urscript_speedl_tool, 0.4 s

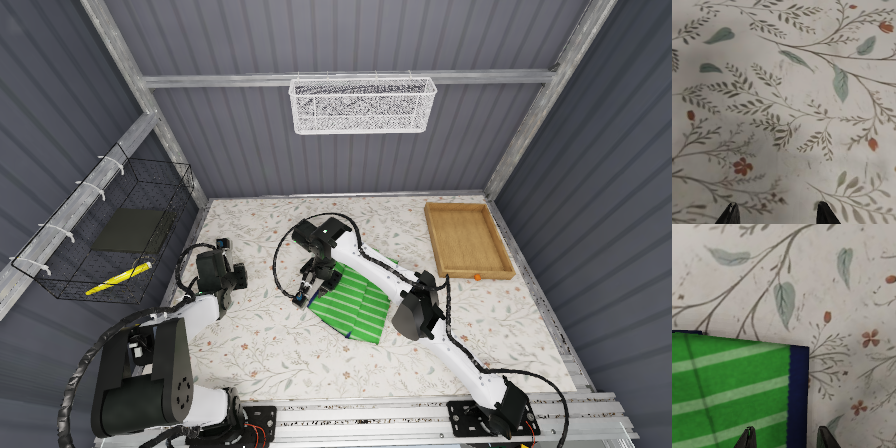R -62 736 357, -22 96 -16, -85 -11 51, 31. L -314 731 429, -12 65 75, 99 1 14, 40. Camera 794, -1 77 64, 100 1 0

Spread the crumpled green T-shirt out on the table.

speedl(in_tool([-0.007, 0.008, 0.056, -0.01, 0.00, 0.02]), a=5) # right
rq_move(171) # right
speedl(in_tool([0.000, 0.000, 0.000, 0.00, 0.00, 0.00]), a=5) # left
rq_move(145) # left
